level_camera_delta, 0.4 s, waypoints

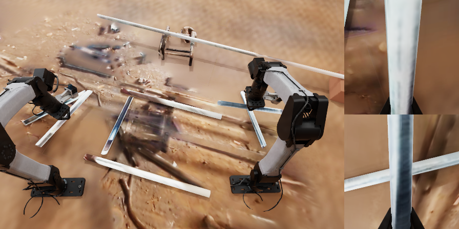R 376 779 457, 12 99 -4, -7 -4 -100, 22. L -447 784 402, 6 100 5, 87 -2 -50, 22. Camera 864, 2 88 47, 100 -2 0

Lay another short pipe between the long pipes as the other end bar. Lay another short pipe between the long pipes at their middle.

R410487429504435494479 L660489471501487501478
